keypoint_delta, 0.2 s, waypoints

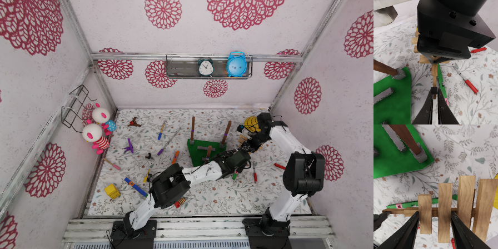R 355 808 481, -21 96 17, 65 1 76, 57. L 289 800 405, 51 63 59, 75 1 -66, 10. Camera 909, 1 79 62, 100 -2 0

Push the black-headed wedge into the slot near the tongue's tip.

R500500500526500530474500470 L497482499497495508512495495
